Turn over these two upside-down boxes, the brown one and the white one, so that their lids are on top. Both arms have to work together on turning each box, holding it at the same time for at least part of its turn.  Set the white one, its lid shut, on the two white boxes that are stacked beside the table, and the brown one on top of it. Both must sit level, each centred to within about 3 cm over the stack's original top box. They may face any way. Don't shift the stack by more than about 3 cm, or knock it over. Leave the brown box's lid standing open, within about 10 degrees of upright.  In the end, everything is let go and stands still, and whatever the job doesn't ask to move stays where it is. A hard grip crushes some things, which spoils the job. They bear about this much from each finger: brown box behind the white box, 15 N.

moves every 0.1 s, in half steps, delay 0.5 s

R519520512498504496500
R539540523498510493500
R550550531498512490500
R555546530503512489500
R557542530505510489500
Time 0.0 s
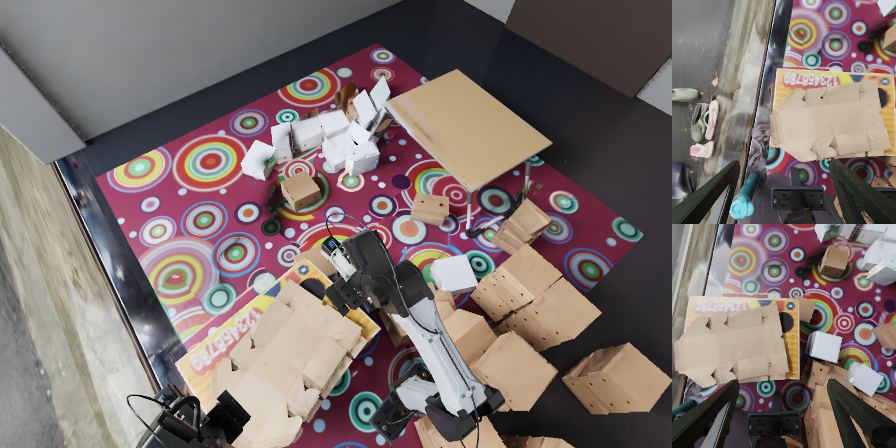C560 R503691323465587534571501571092 L437691253465588531568502573092

R557540527505510489500
R559542528505510489500
R559544531505510489500
R559542528504510487500
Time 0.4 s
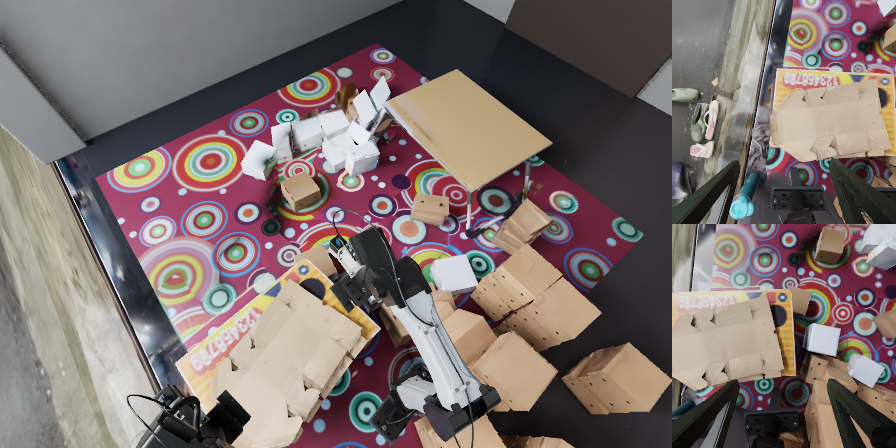C560 R509699327471590532575501566092 L437691253465588531568502573092

R559542528504510487500
R559544531504510487500
R559548531502510486500
R559552531501510484500
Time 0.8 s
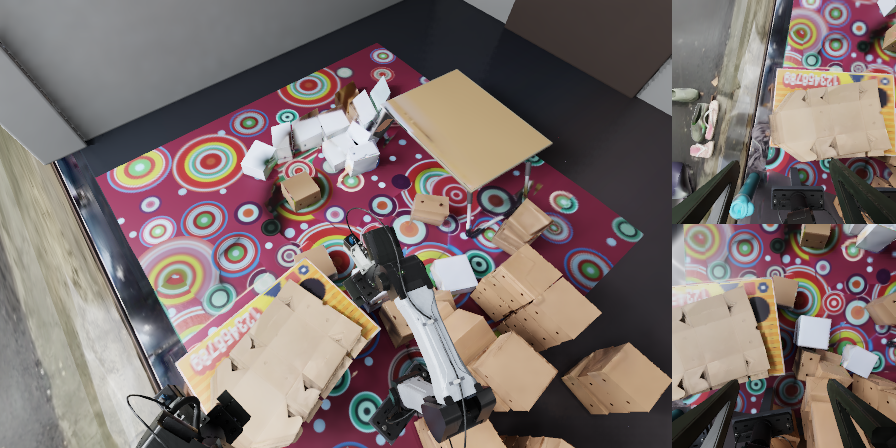C560 R518708333479592533580497560092 L437691253465588531568502573092

R557556532498512484500
R559556531497512483500
R560556532497512483500
R562556531498512484500
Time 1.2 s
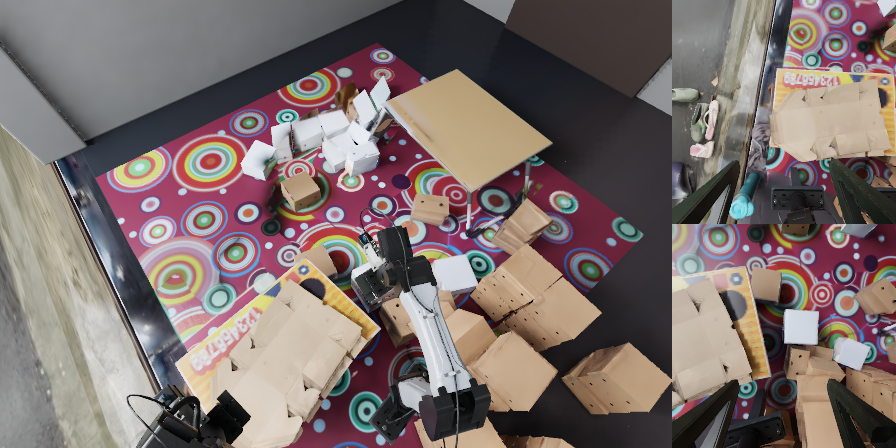C560 R527716338487593535584492553092 L437691253465588531568502573092

R560556529497512486500
R560556529497512486500
R562558531495512485500
R560556529495512485500
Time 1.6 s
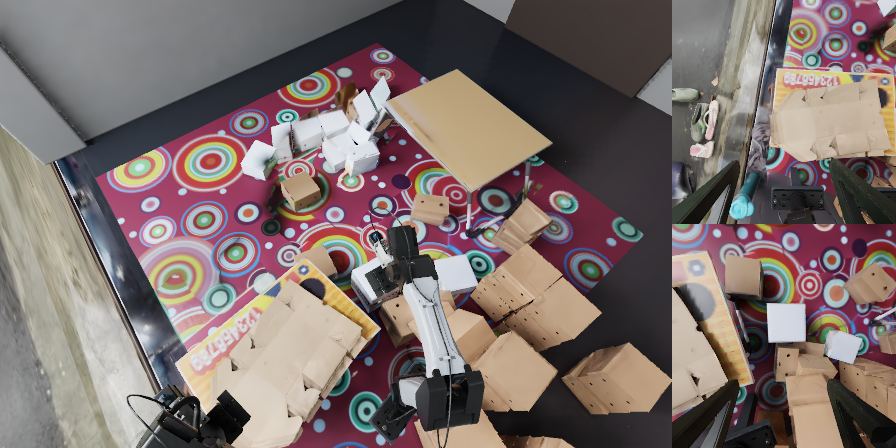C560 R536725343495594535587487547092 L437691253465588531568502573092

R562556528495514485500
R562556528497514483500
R560556527497514483500
R562558525495514485500
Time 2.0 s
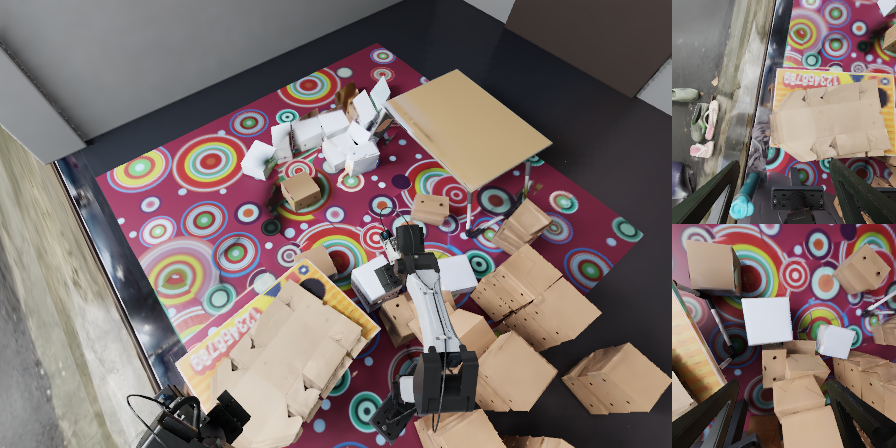C560 R545735349504594534590482540092 L437691253465588531568502573092

R563558527495514485500
R563556527495514485500
R563556527495514485500
R563556529497514483500
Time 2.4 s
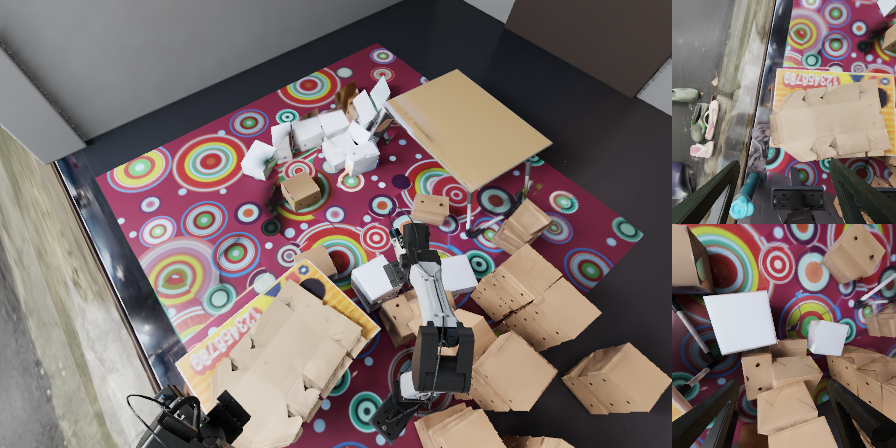C560 R555744355513594533591476533092 L437691253465588531568502573092

R563550532498514484500
R565546536500514483500
R568540545501516482500
R567534552502514483500
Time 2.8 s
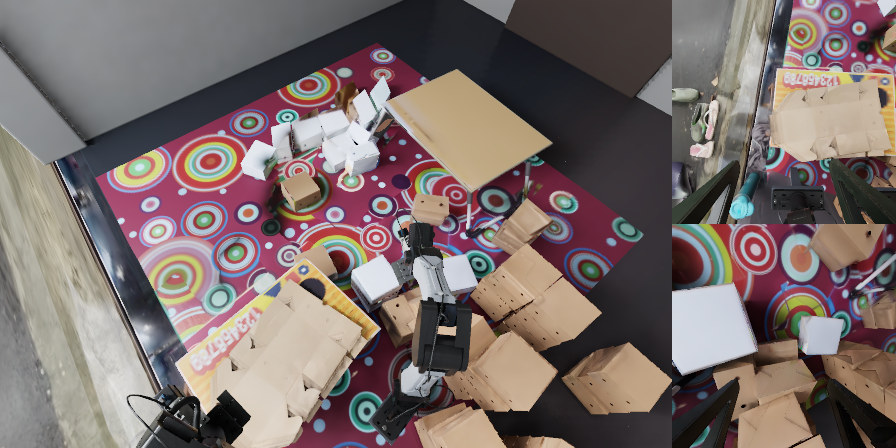C560 R564754359521593529592471527092 L437691253465588531568502573092

R568534550502516483500
R568534550504516482500
R565532548505516483500
R549518538505512486500
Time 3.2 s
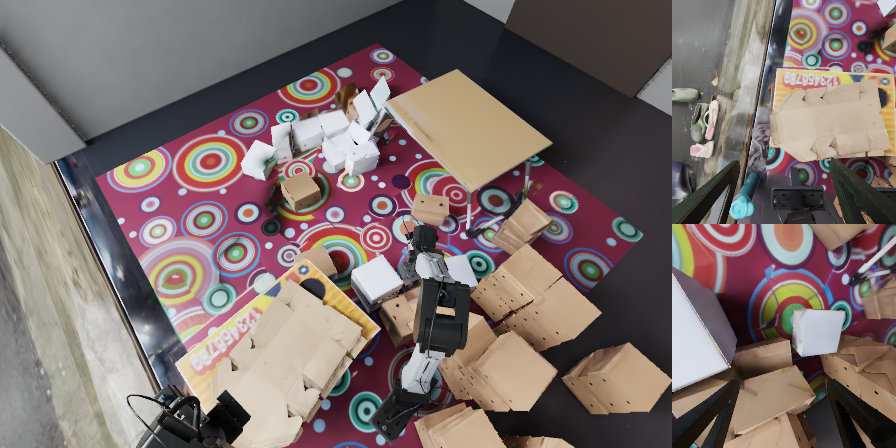C560 R572766362529593524592466521092 L437691253465588531568502573092

R543512533505512489500
R541508536505512489500
R539510537507512490500
R536510532507510490500
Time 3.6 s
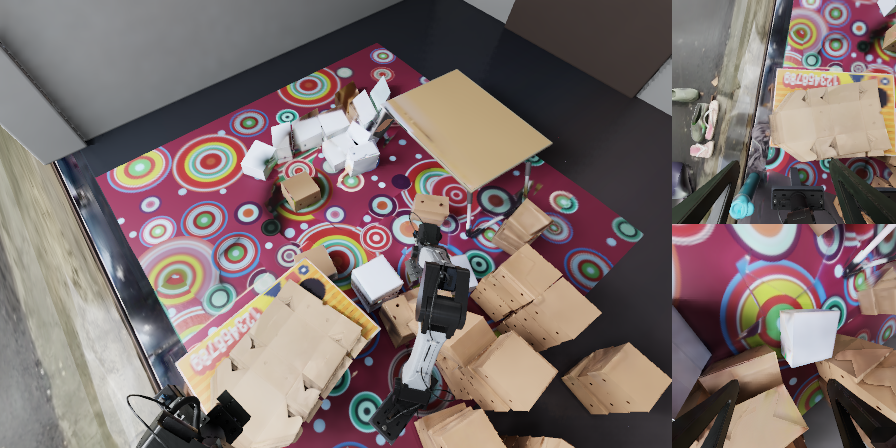C560 R581775368537591520590460516092 L437691253465588531568502573092

R532506527505510491500
R530502526505510491500
R529500527507510493500
R526500525507508493500
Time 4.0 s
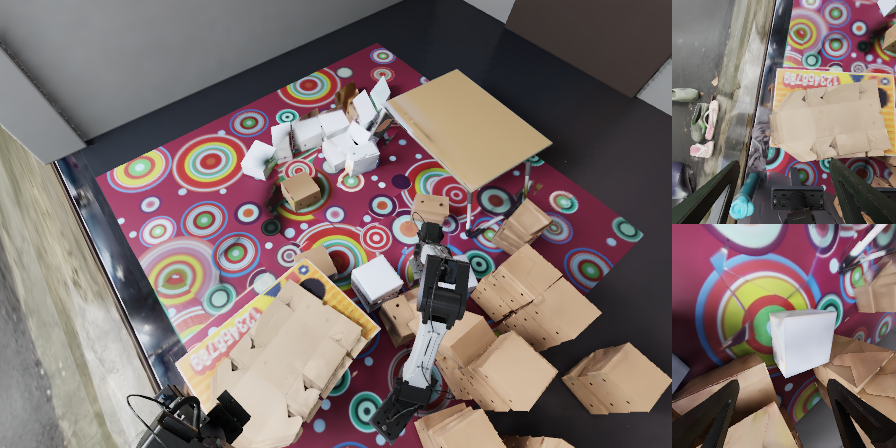C560 R586780371541590517589457513092 L437691253465588531568502573092

R526500525507508493500
R525500523507508493500
R522496523505508494500
R519492521507506496500
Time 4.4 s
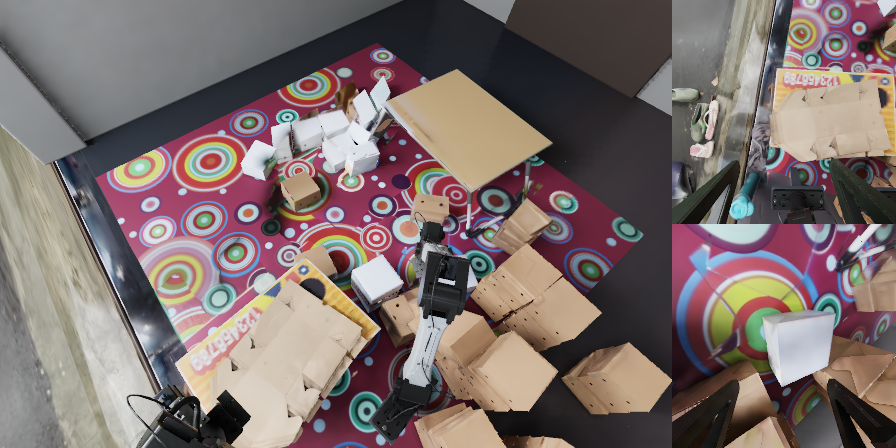C560 R589783373544589516588454511092 L437691253465588531568502573092

R515490519507506496500
R513492515507506496500
R513492515507506496500
R513492515506506497500
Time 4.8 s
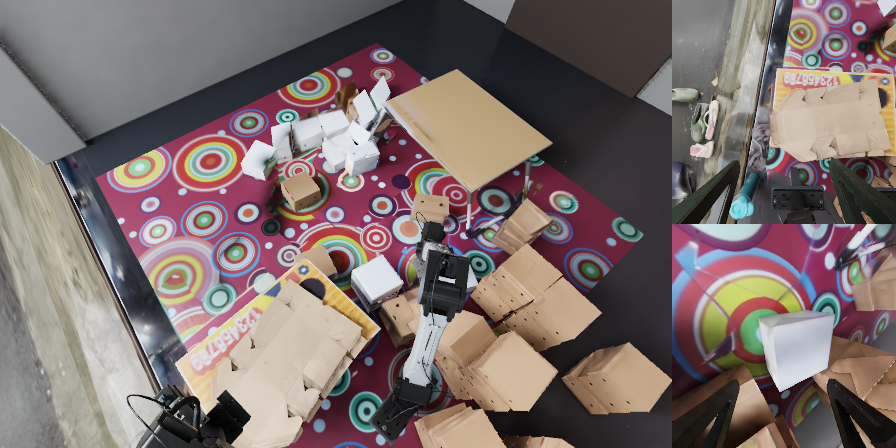C560 R591785374545588515588453510092 L437691253465588531568502573092

R512492514504504496500
R509494508
R503500503
hold
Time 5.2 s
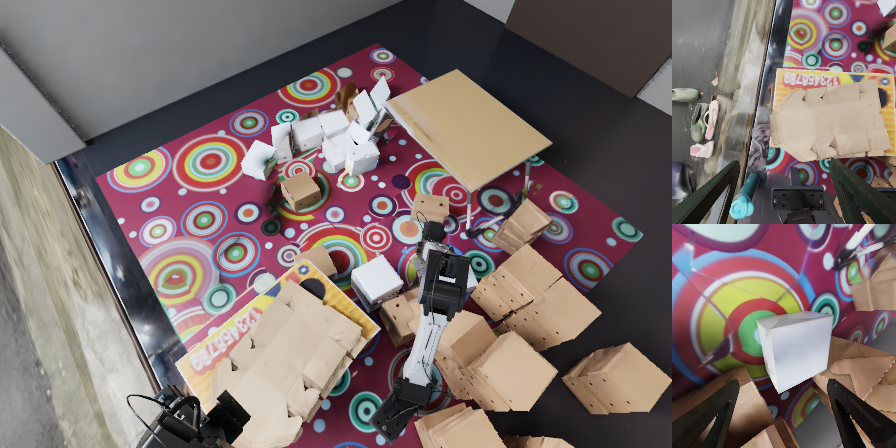C560 R592785374546588515588453509092 L437691253465588531568502573092

hold
hold
hold
hold
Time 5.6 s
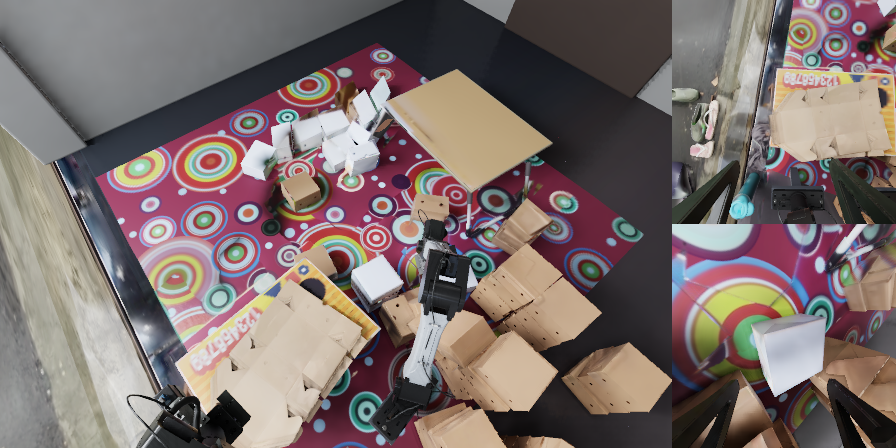C560 R593783376548586516587451506092 L437691253465588531568502573092

hold
R507528504
R517556505
R513556498
R514558488494498503500
R514550497
R510536498
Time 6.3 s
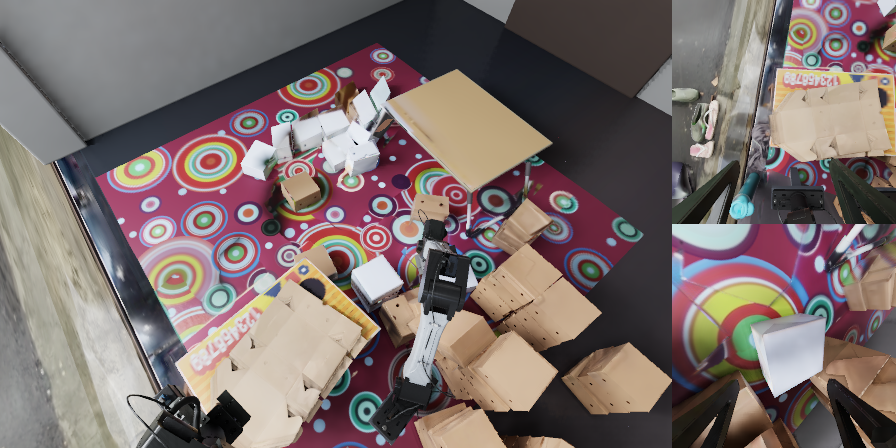C560 R594784376548586517587451505092 L437691253465588531568502573092

R510538493494496503500
R513534498497494503500
R511528503497494503500
R507528498496494504500
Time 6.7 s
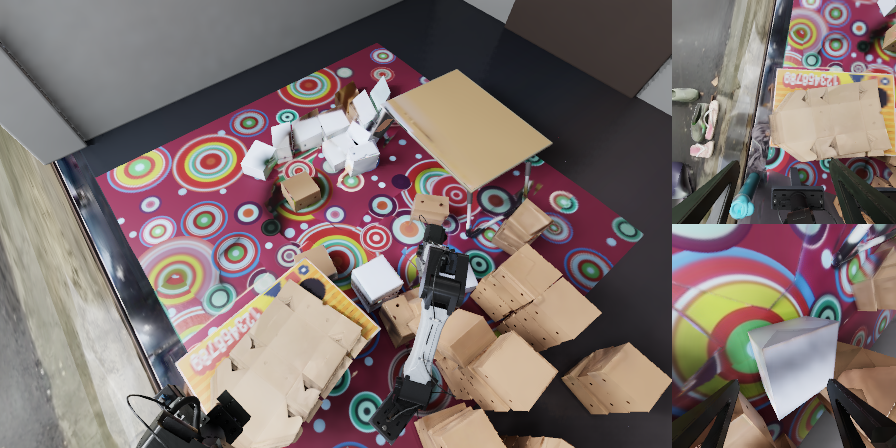C560 R596793377549586517587450503092 L437691253465588531568502573092

R503526500496494504500
R500526500497494503500
R499520499499494504500
R497518497497494503500
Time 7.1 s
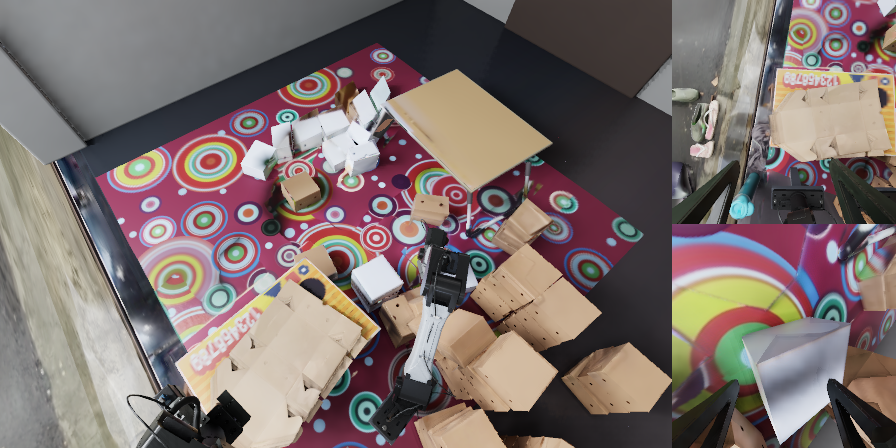C560 R599798377549585517586450503092 L437691253465588531568502573092

R496522496496494504500
R494528495496496504500
R493534493496496504500
R491532489495494506500
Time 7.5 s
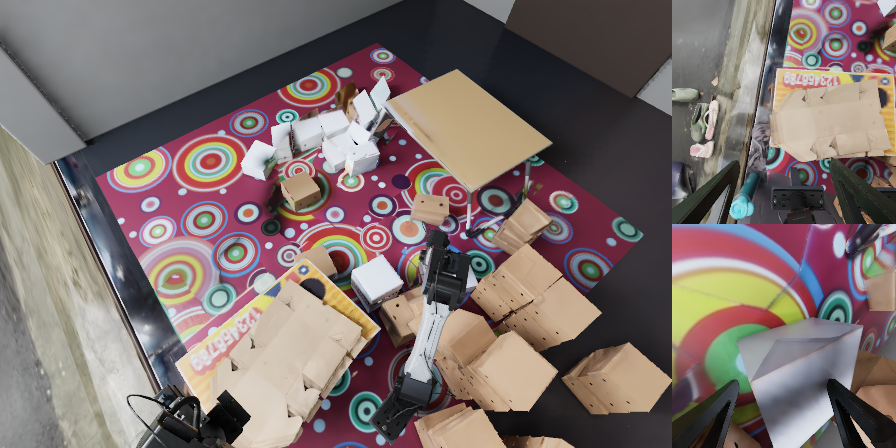C560 R601802377549585516586450503092 L437691253465588531568502573092

R487532485493494507500
R484532482492494509500
R484530482492494509500
R484530482492494509500
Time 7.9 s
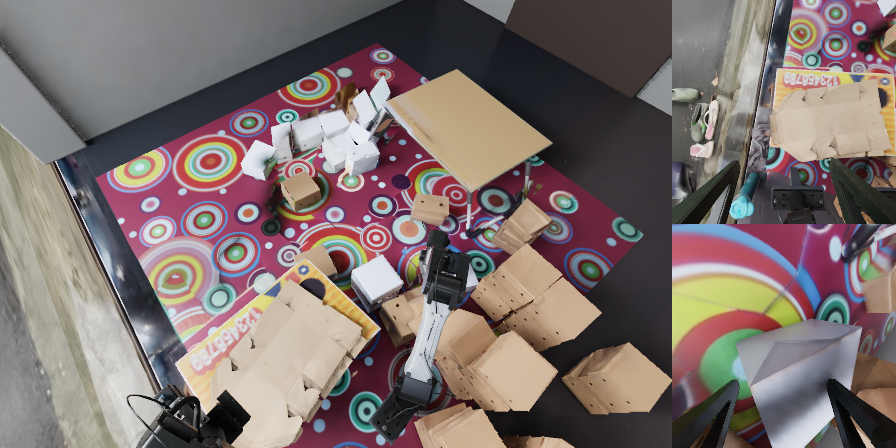C560 R602802379551584518585448502092 L437691253465588531568502573092

R484530482492494509500
R485530483492494509500
R485530483493496510500
R485528483495496509500
R485528483495496509500
R485528483493496510500
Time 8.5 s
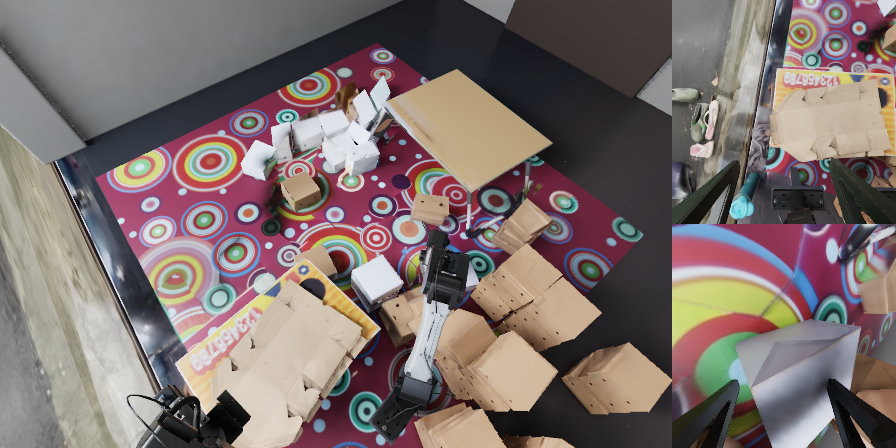C560 R602802379552584518585447502092 L437691253465588531568502573092

R485528483493496510500
R485528483495498509500
R485528483495498509500
R485528483496498510500
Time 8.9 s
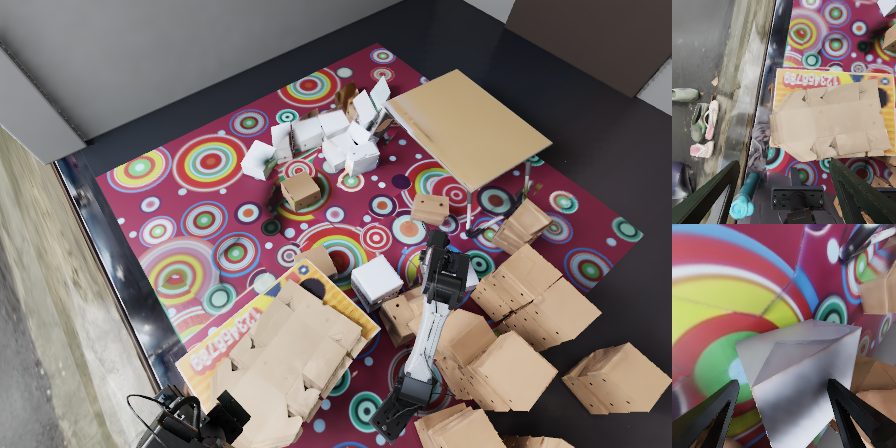C560 R602802379552584518585447503092 L437691253465588531568502573092

R485528483493496510500
R485522483493496510500
R485516483495496509500
R479516499496498510500
R473516513496498510500
R468516531496498510500
R463516539499498510500
R452516542500498508500
R442518544502496510500
R436518544502496510500
R433516544502496513500
R430516542502496513500
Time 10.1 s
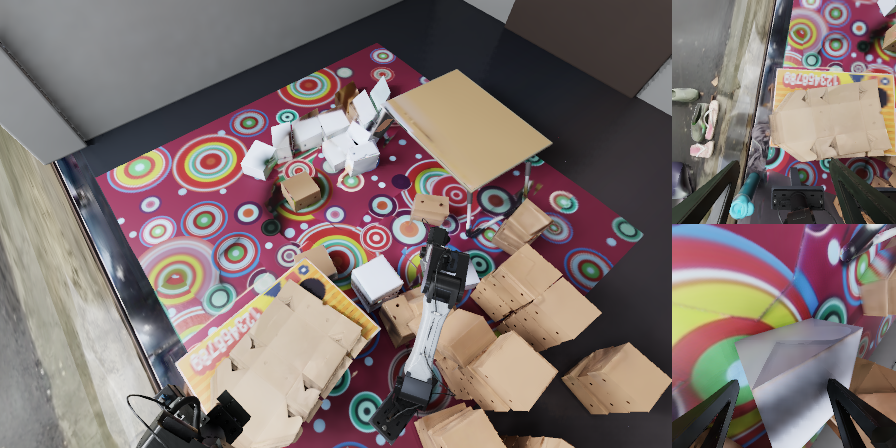C560 R603802381552584515585447504092 L437691253465588531568502573092

R428516542502496513500
R425516542502496513500
R423516540502496513500
R420518538503496511500
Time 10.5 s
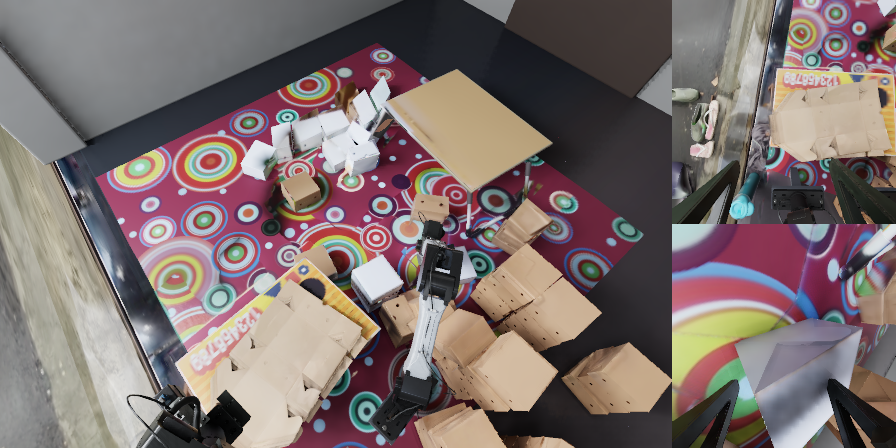C560 R600802387553583514584446504093 L437691253465588531568502573092

R419518533503496511500
R417518529500496511500
R416518528500496511500
R413518528500496511500
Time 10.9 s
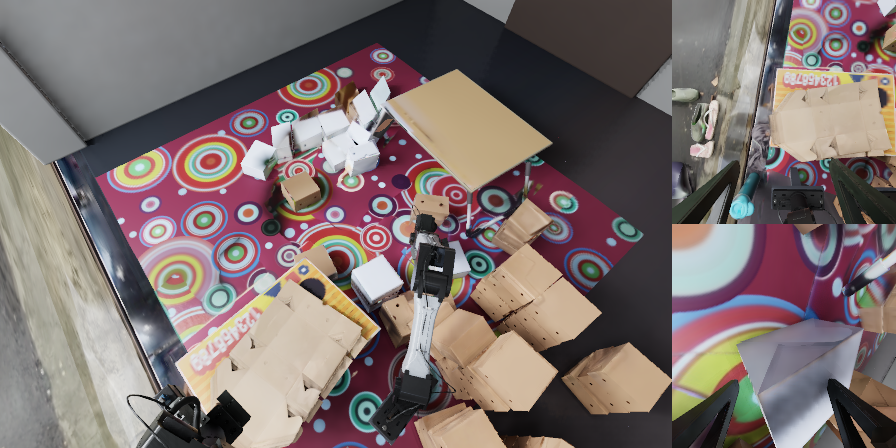C560 R595802393553584514584446504093 L437691253465588531568502573092

R412518526500498511500
R409518524502498513500
R407518522503498511500
R406518518500498511500
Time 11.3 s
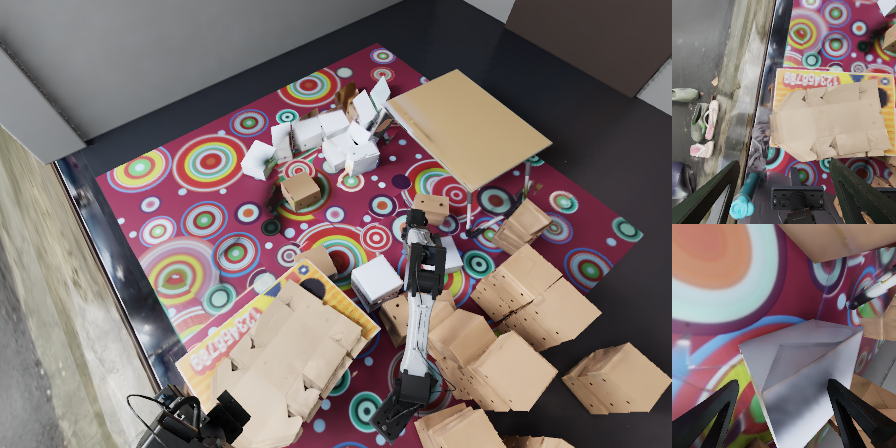C560 R589802399553584515584446504093 L437691253465588531568502573092

R404518517500498511500
R403518515500498511500
R401518514502498510500
R401518511502500510500
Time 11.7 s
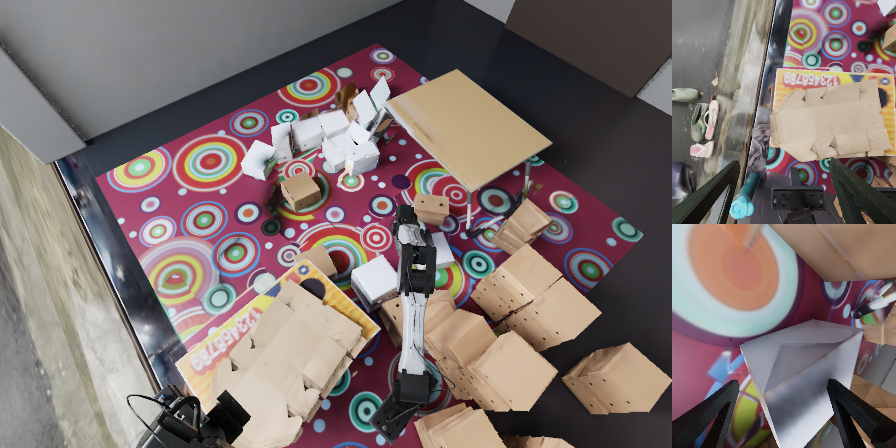C560 R581802403553583515584446504093 L437691253465588531568502573092

R398518508500500511500
R397518507500500511500
R395516506502500510500
R418516502503500511500
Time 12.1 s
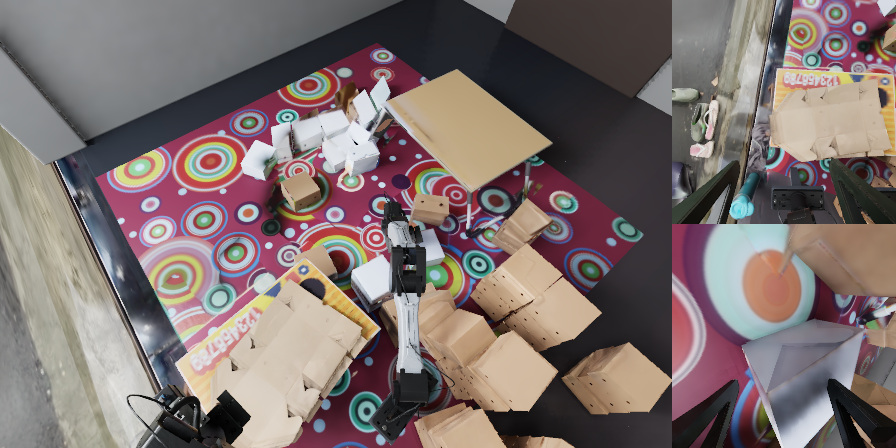C560 R572802406553584516584446505093 L437691253465588531568502573092

R439518500503500511500
R456498494500500511500
R459480494499500510500
R447454492499500510500
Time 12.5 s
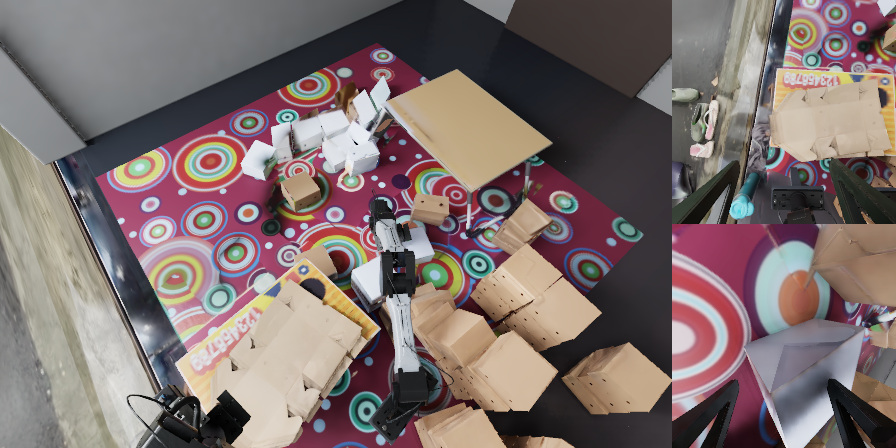C560 R561802409553584515584446505093 L437691253465588531568502573092

R435424496500500511500
R435396505509500511500
R446368526523500508500
R474372525531514510483
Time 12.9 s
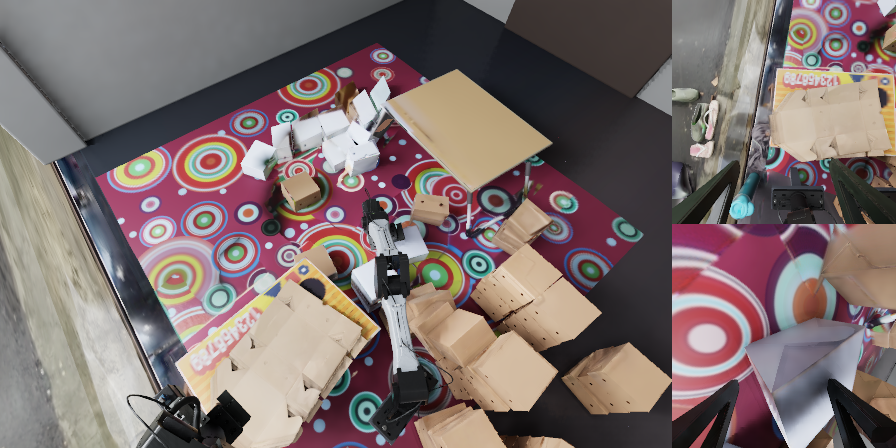C560 R556803409553583516584446505093 L437691253465588531568502573092

R495380526539526515483
R507402515537534519491
R514424502533538520500
R524434498532542522500
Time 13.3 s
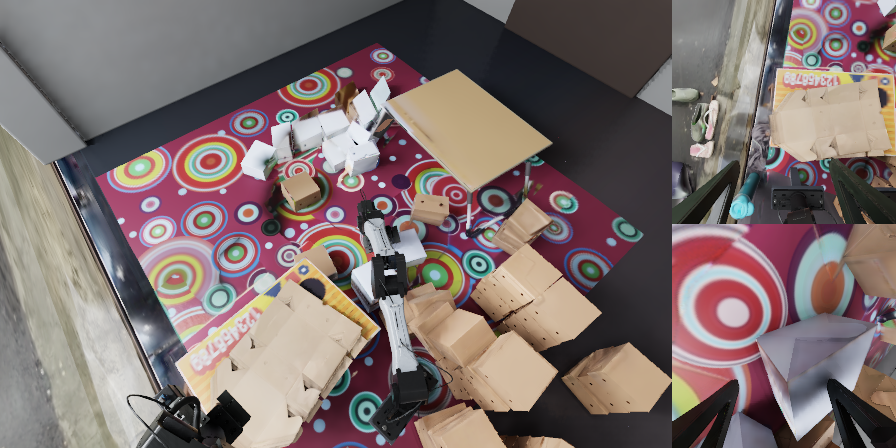C560 R550802404548587510586451510093 L437691253465588531568502573092

R527430501533544523500
R523422505536544523500
R520418508537542524500
R519418507537542524500
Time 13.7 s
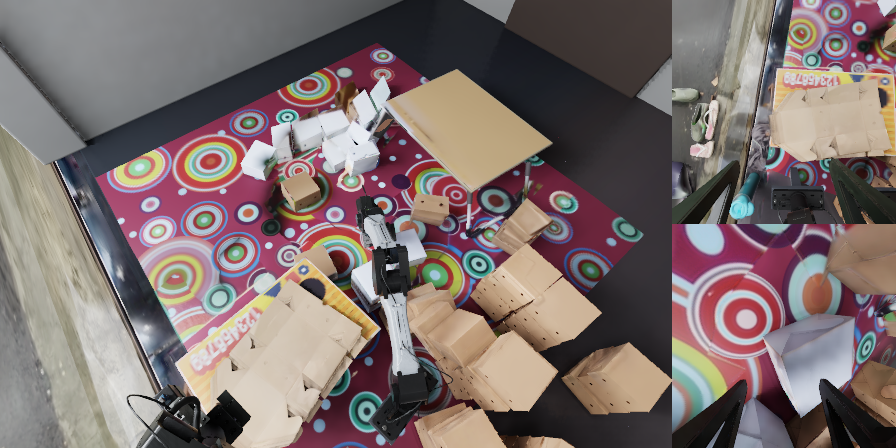C560 R547794405543589516590457497076 L437691253465588531568502573092

R518422504535542525500
R520426502533542523500
R520428502533542523500
R520428502535542525500
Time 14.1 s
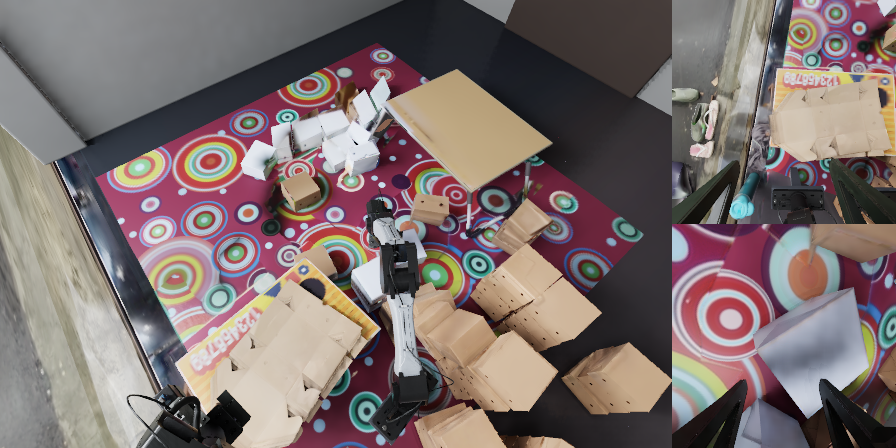C560 R552795401535592516592469475076 L437691253465588531568502573092

R521426504535542525500
R521426504533542523500
R521426504533542523500
R520428502533542523500
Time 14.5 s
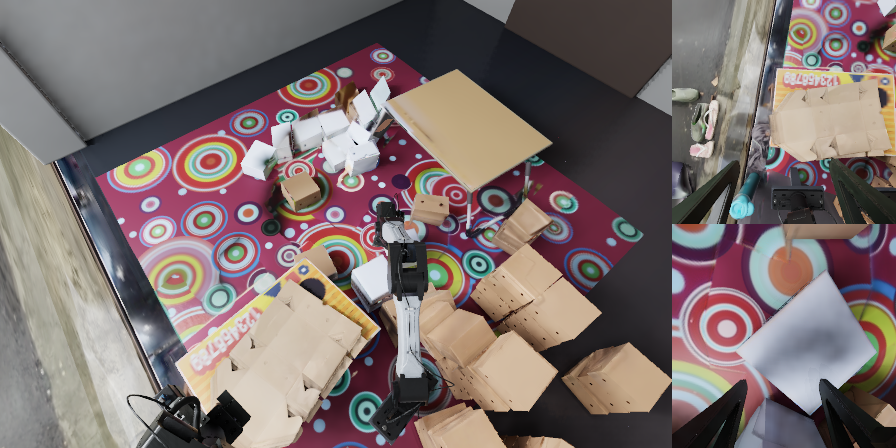C560 R555794399527594521588485455076 L437691253465588531568502573092

R521430501532542525500
R523430502530540523500
R521432504529538519500
R517432505526532516500
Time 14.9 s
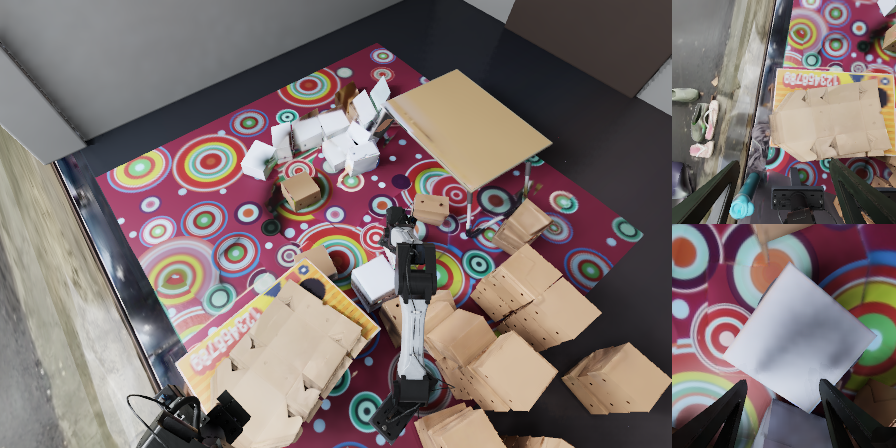C560 R558793397520594527578502438076 L437691253465588531568502573092

R514432505524530515500
R516432507526530513500
R520432508526530513500
R516434509521524509500
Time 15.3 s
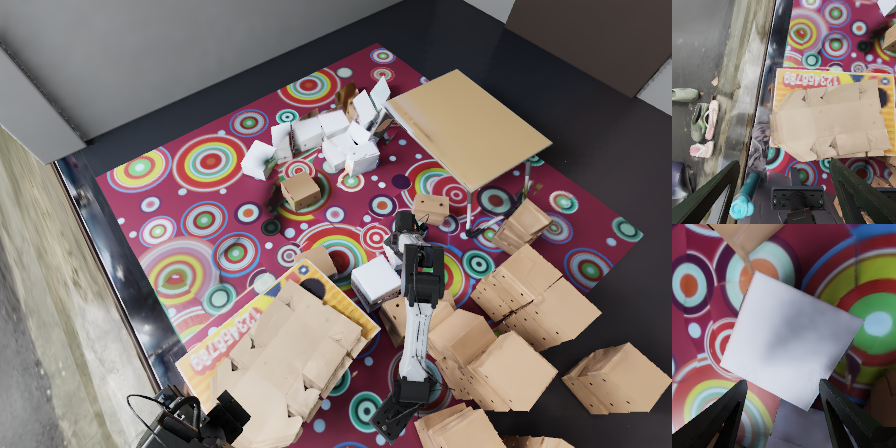C560 R561792394514593534564518425076 L437691253465588531568502573092

R512434511517516505500
R507434515516510501500
R508434518516506498500
R508434518514506497500
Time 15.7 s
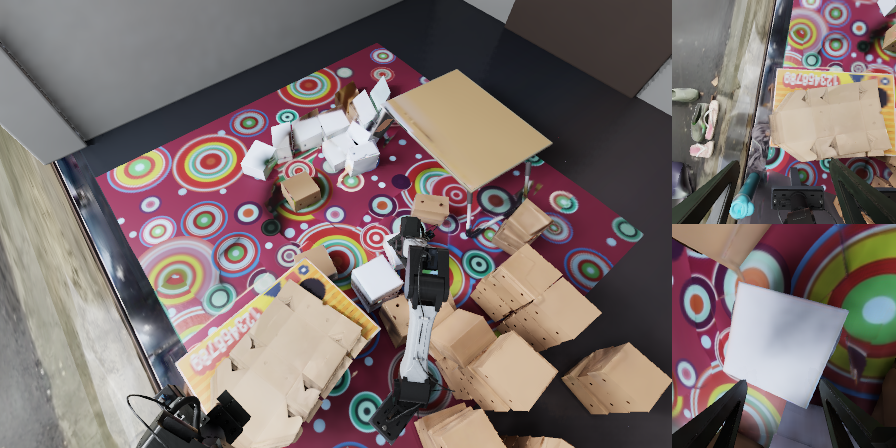C560 R563792393511592539551528419076 L437691253465588531568502573092

R509434517514506497500
R509440517513506495500
R509456514510504495500
R507478507504502496500
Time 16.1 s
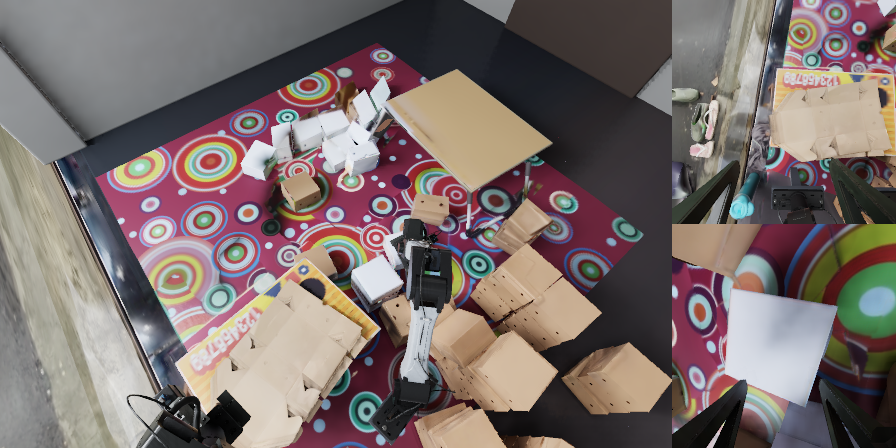C560 R563792392509591540545532417076 L437691253465588531568502573092

R504496498
hold
hold
hold
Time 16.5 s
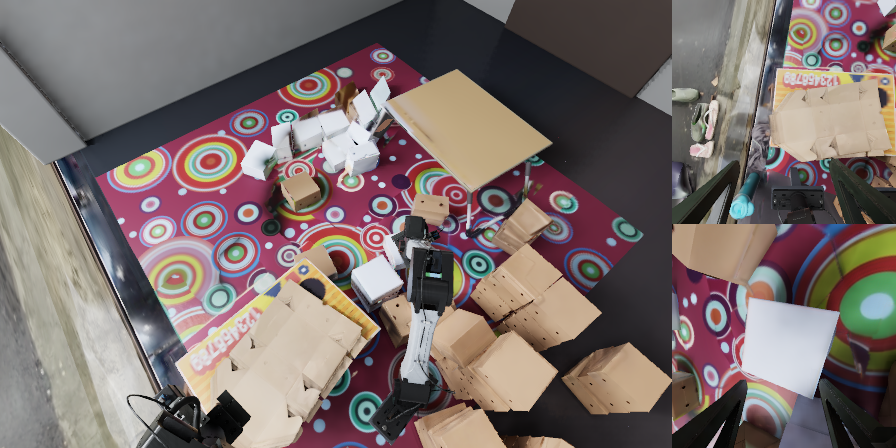C560 R564785394510589544543536418076 L437691253465588531568502573092

hold
hold
R506498497507510507500
R514498491513520515500
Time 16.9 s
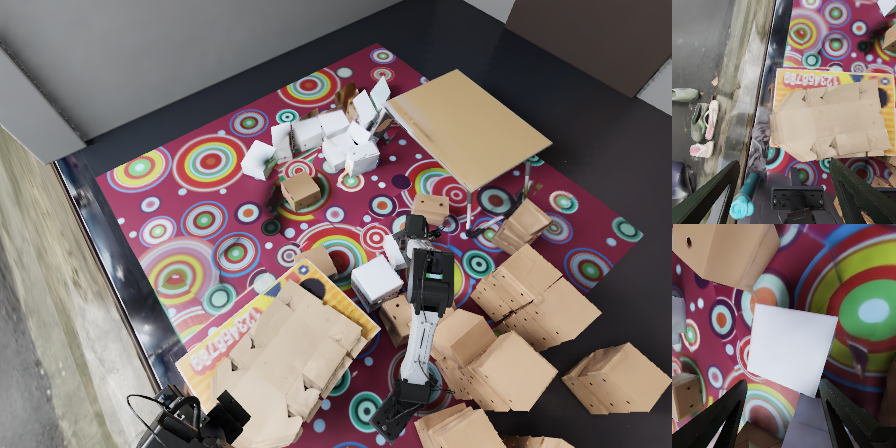C560 R565784394511589545543536418076 L437691253465588531568502573092

R519496485516530524500
R521494484518534528500
R515494487521534531500
R511496486519534532500
R508498486518532531500
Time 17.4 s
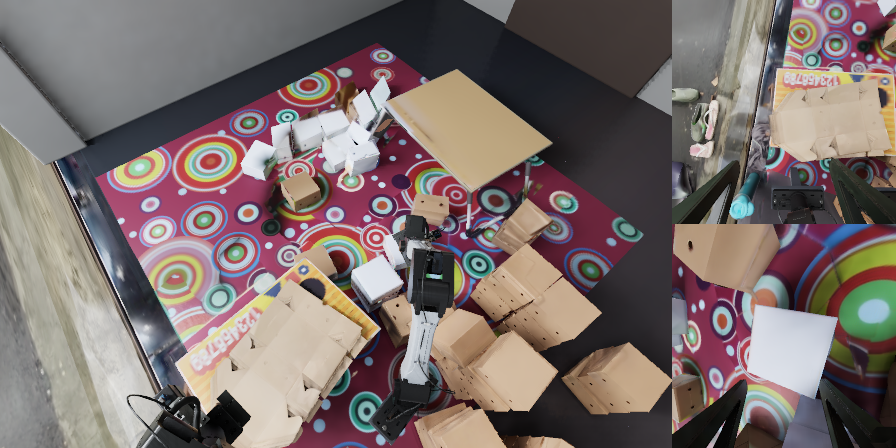C560 R565784394512588547541538417076 L437691253465588531568502573092

R507498487516528529500
R504498490513524527500
R504498493512522525500
R505496494513522524500
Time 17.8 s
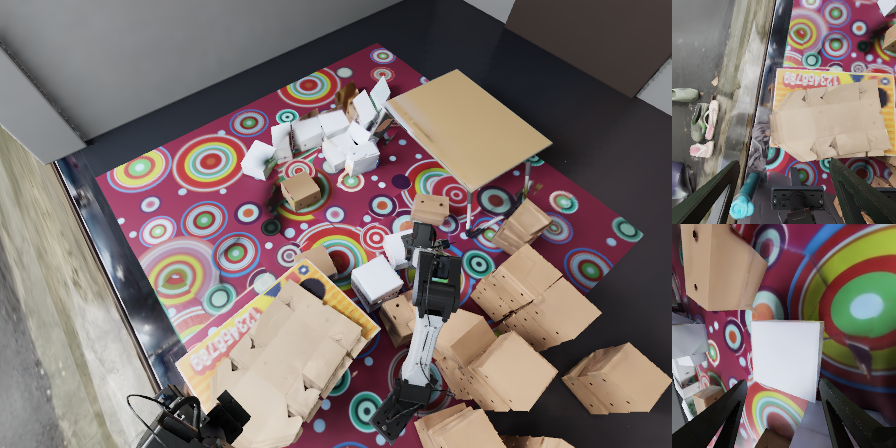C560 R570783391513583554522551417076 L437691253465588531568502573092

R507496493516522524500
R503498494510514518500
R497500497505508513500
R493498502503502508500
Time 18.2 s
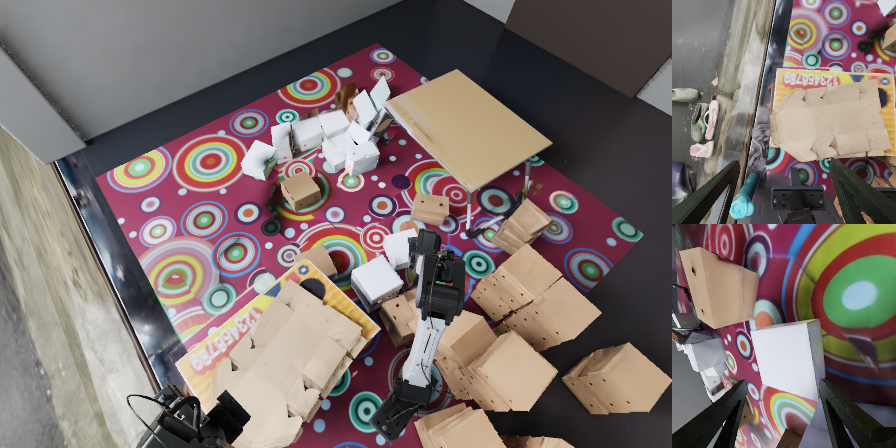C560 R573783389512580559503559419076 L437691253465588531568502573092

R492496503502500507500
R492498503503498506500
R492498503503498506500
R494498503
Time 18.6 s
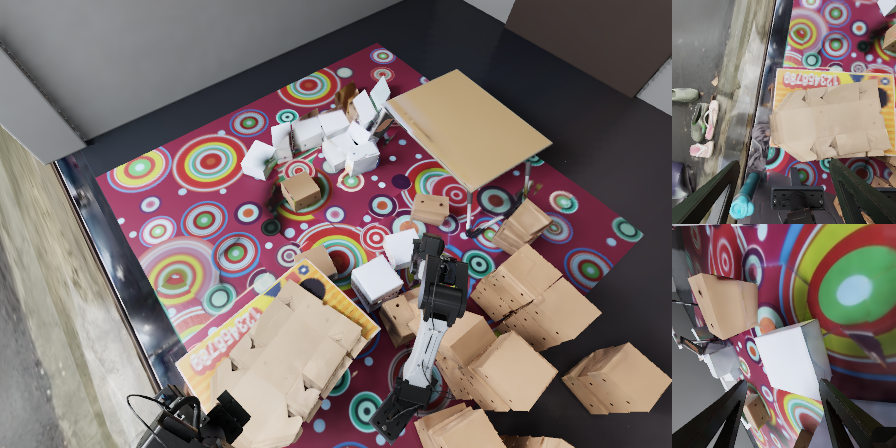C560 R575783387513577563490564424076 L437691253465588531568502573092

R496500502
hold
hold
hold
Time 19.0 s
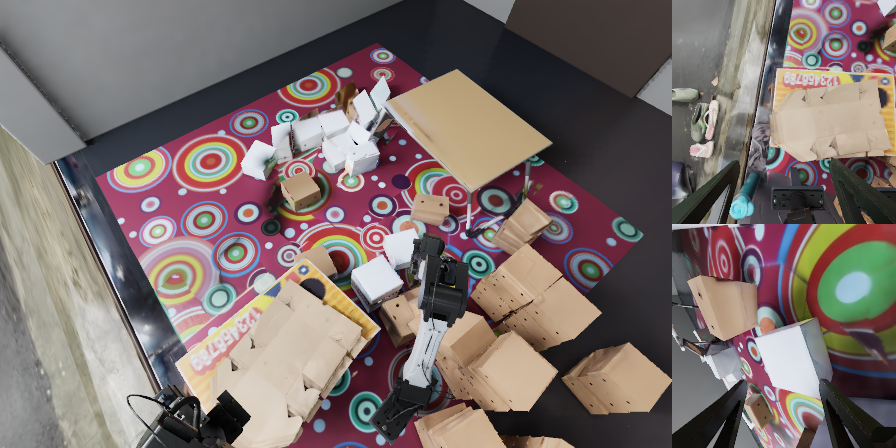C560 R574782387512577563487564424076 L437691253465588531568502573092

hold
R510510504498496493515
R519520507497494486515
R526530508497492480508
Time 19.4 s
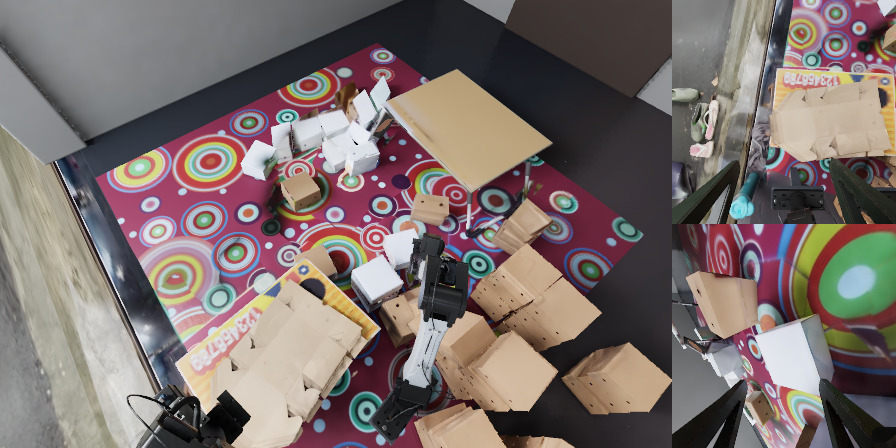C560 R573782388510577563487564424076 L437691253465588531568502573092

R530540509492490476500
R524566504491492480500
R517584502491496486500
R511594505490498490500
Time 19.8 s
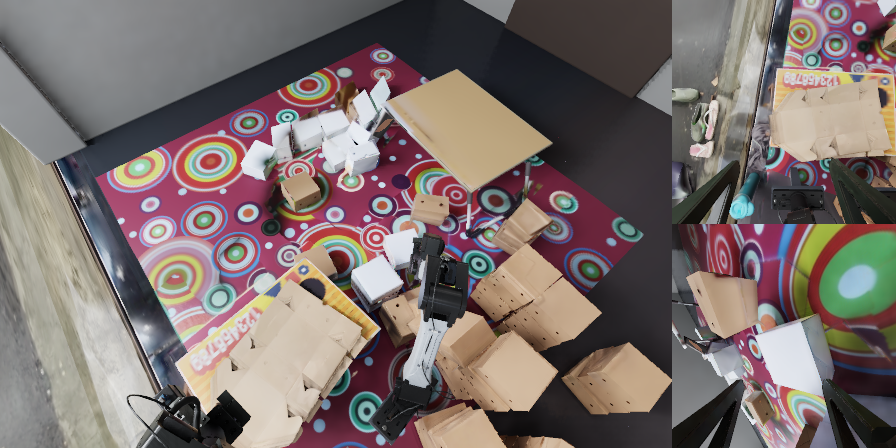C560 R574782388510576564487565425086 L437691253465588531568502573092

R509594508490498493500
R509568511493498493500
R507558515494498495500
R508552518496500493500
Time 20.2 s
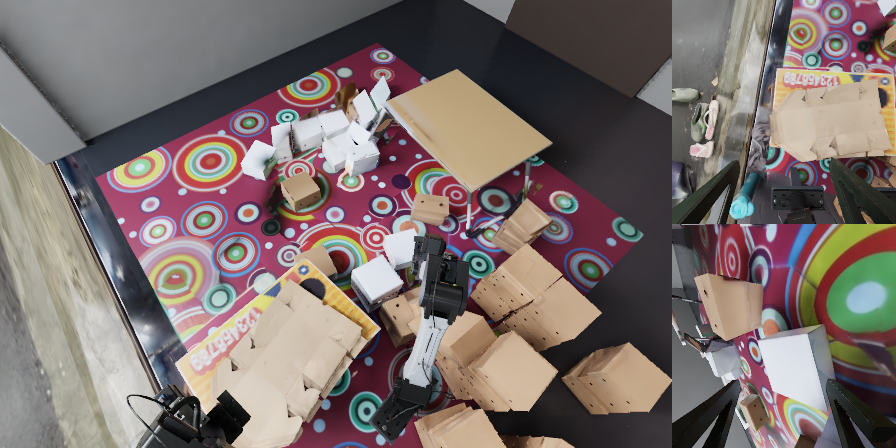C560 R576785390513574566495567426090 L437691253465588531568502573092

R506554517496500493500
R506556508494500495500
R504556504493500496500
R503552506494500495500
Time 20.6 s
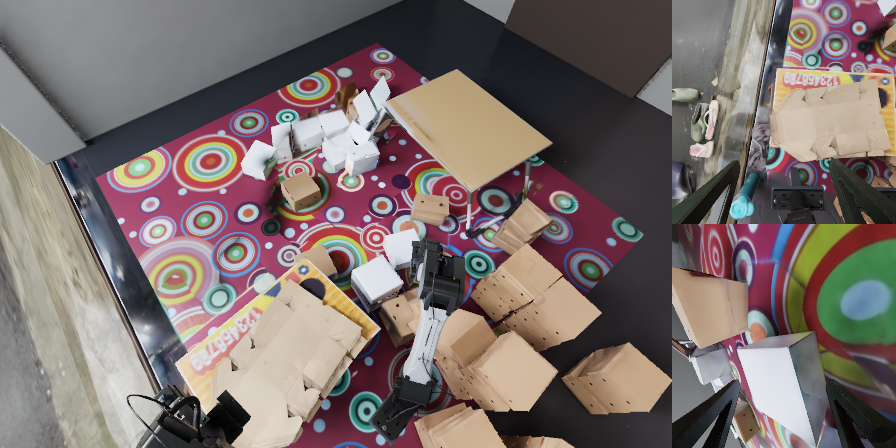C560 R577795390513576564496565424090 L437691253465588531568502573092

R502548504494500495500
R501548501494500495500
R501548499493498496500
R500550497493498496500
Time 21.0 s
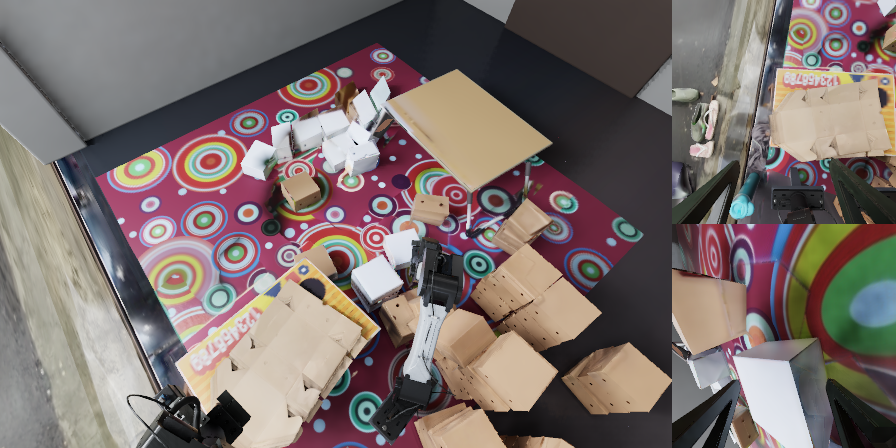C560 R578798393514575564496565424090 L437691253465588531568502573092

R500544497493498496500
R500540497494498495500
R500536497496498496500
R500534497494498495500
